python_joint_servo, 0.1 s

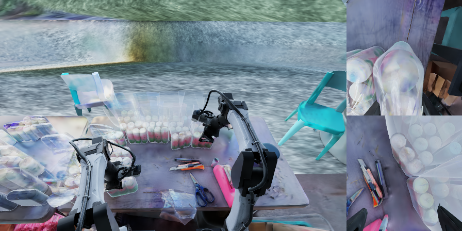R joints -2 114 111 -75 -26 -69, 426 -138 198, 21 45 -87, 94 -34 5, 92. L joints 19 80 62 -76 10 100, 212 243 132, 1 -17 -99, -99 -16 2, 43. Camera -59 35 844, 68 -3 -73, -3 -100 2
right.servo_j([-0.033, 1.990, 1.938, -1.301, -0.459, -1.210])
right.gripper.move(0.092)
left.servo_j([0.325, 1.396, 1.090, -1.319, 0.171, 1.743])
left.gripper.move(0.043)

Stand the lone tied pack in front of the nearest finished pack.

right.servo_j([0.023, 2.253, 2.235, -1.423, -0.554, -1.612])
left.servo_j([0.472, 1.440, 1.137, -1.307, 0.183, 2.023])
left.gripper.move(0.000)
